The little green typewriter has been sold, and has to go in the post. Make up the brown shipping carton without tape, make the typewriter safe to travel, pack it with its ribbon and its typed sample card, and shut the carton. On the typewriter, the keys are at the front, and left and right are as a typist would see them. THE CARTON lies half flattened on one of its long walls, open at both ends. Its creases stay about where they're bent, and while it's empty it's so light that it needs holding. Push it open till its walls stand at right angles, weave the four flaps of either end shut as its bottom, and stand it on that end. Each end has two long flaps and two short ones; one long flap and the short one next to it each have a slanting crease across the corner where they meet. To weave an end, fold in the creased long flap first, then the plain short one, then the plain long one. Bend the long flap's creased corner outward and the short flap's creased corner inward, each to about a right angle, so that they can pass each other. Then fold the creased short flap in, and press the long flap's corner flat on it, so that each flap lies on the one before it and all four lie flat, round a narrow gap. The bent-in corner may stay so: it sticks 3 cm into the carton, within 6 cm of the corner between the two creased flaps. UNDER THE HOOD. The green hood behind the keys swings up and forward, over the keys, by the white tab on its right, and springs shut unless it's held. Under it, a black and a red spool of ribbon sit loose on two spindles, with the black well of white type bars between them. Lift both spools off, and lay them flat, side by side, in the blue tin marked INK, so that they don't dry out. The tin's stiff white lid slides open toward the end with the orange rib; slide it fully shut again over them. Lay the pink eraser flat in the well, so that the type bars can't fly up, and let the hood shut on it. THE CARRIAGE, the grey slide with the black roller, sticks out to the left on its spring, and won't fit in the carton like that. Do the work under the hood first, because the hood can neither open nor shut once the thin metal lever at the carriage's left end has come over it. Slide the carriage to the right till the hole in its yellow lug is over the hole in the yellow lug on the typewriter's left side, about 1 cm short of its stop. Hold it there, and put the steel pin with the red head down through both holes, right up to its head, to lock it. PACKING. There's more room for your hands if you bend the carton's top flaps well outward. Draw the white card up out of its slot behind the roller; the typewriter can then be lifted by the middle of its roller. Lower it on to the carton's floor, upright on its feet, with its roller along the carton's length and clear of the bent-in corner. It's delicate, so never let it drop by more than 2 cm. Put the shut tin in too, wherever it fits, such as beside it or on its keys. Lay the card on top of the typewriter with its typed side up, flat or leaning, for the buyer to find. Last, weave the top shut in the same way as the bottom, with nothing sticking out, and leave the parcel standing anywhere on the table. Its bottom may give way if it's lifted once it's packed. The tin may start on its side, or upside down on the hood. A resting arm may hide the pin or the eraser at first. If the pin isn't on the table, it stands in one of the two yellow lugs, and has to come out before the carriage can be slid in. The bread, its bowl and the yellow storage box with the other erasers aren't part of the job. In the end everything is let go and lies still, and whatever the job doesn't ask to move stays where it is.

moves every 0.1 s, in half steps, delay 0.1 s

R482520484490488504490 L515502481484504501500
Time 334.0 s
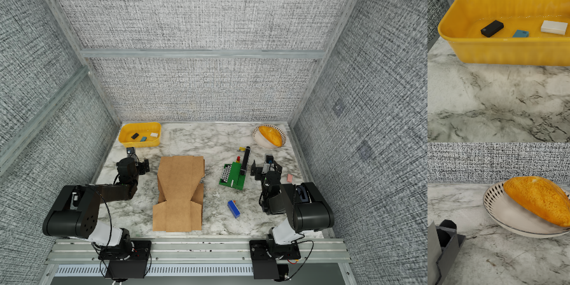C551 R566690371510520598599492492093 L401697378470543585595516525094

R467542468480474508490 L531504463467508503500
R467540468480476508494 L527500464470508503500
R477514472484472509489 L533466477486508502500
R484486480487470512489 L530452482496508501500
R488470478490466515494 L540434484501510501500
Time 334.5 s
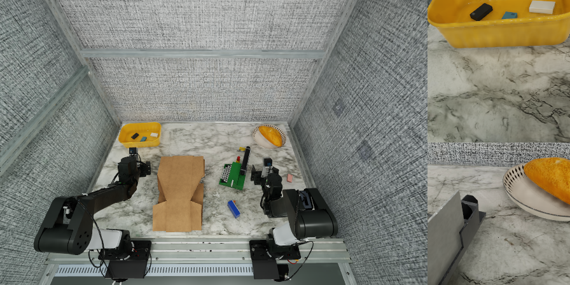C551 R564692367497527596600495505074 L406696372475553581597519517094

R478472468487456518490 L546426482501512501500
R469480461482446519490 L549432476497512503500
R465482451480442519484 L553446466491512503500
R461478447481440521489 L553456461487512504500
R458478444482440519484 L553462461487512504500
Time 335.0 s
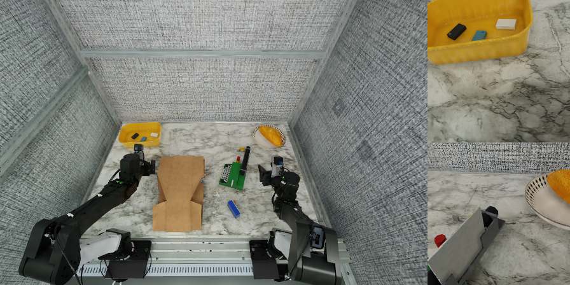C551 R565683361473527592596506527055 L419684368486552584598519505094

R459478439484440521489 L551462460489512502500
R461482438482442522485 L549464462490512501500
R462484437481444523490 L549464462491512503500
R459478434484444524491 L551466463491512503500
R461476430485446525500 L551468463491510503500
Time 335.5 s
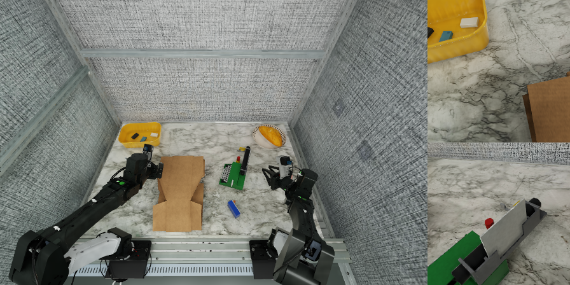C551 R563678353446531578584517551034 L432678362497558581597520490094

R460470425487448524500 L549476465489510502500
R458462421489448524500 L551482466487510504500
R476456443492456524500 L552484465487512504500
R494450464492464524500 L555484465487512504500
R492458471495474521500 L556484463487512504500
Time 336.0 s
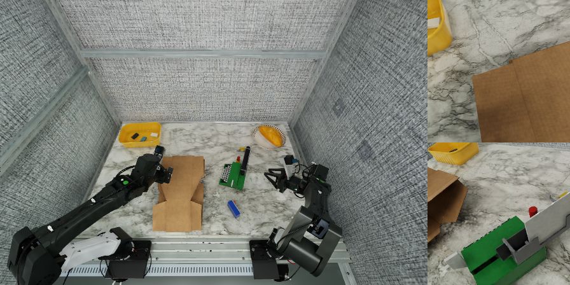C551 R563674347426532559567526569032 L446676355507565576595520475094

R480464470500482517500 L556482463490512504500
R469472464498490516500 L558484465491512503500
R477476475498496516500 L556486463491514503500
R483478485497498514500 L556488466490514501500
R486478488497500514500 L559488466490514501500
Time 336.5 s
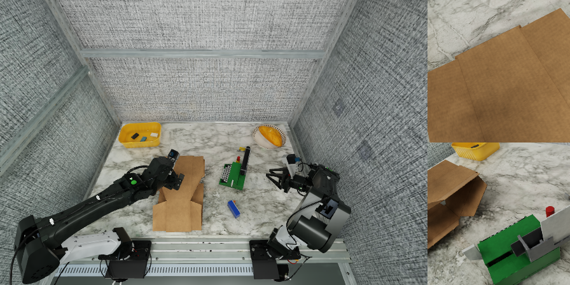C551 R562672345421531553561527575032 L460674348516570570590519460094

R489478491497502514500 L559492466489514500500
R490480493495502513500 L560496465489516500500
R493486496495502510500 L562498464489516500500
R496490496497500506500 L563498462489516500500
R497492497 L568500461487518498500
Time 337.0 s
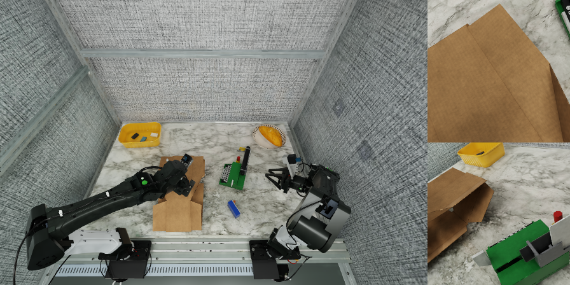C551 R561670343420527553559531574032 L473675341523575562583517447094

R500496500 L568502461487518498500
L570504461487518498500
L572506460487520498500
L572506462489520497500
L572508462489518497500
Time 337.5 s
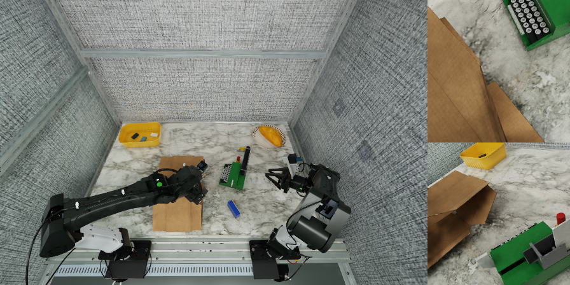C551 R561669343419527553559532574032 L487678334531580552575513435094

L572508465490518495500
L573508467490518495500
L573508467492518494500
L576508467492518494500
L576514467492520494500
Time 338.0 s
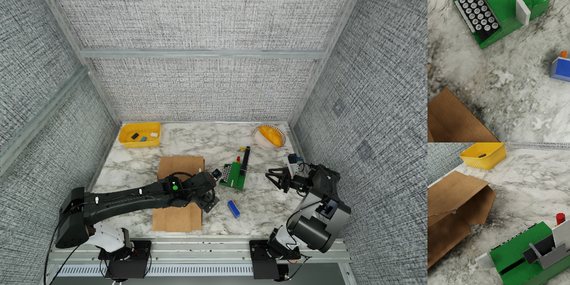C551 R561669343419527553559532574032 L499684327536584542566509425094

L577516465490520495500
L576524467490520495500
L577526465492522494500
L574532468493520493500
L569532474495518491500
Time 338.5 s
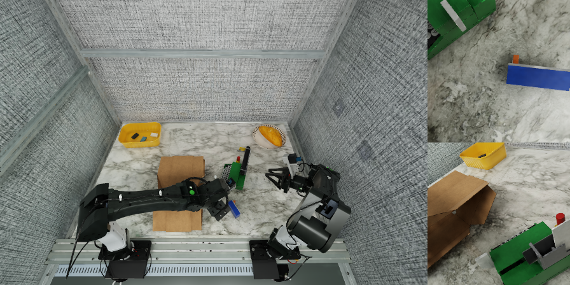C551 R561669343419527553559532574032 L512692320539587531557504418094

L563526479496516490500
L548508487499512490500
L538506494500508494500
L531506498502506496500
L527512499
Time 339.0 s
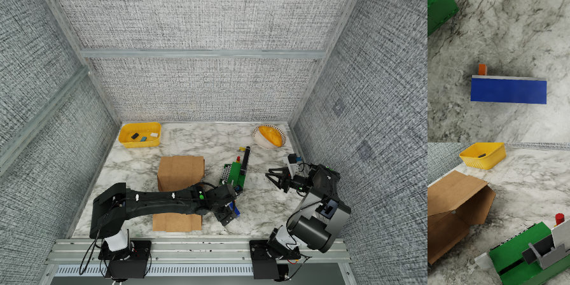C551 R561669344419527553559531574032 L518698318542587526552501415094

L520516498500506500500
L519514496
L517514498
L517512498500504500500
L517512498
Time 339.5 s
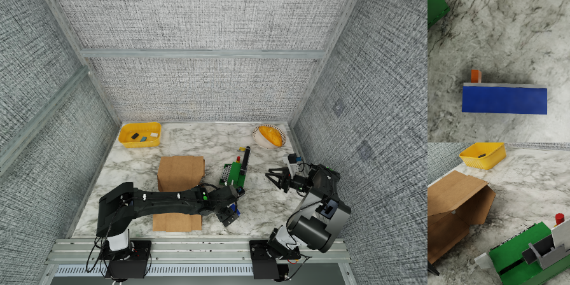C551 R561669344419527553559531574032 L520702318541587525551501414094

L514510498
L514502498
L511498498
L511496498
L510498496
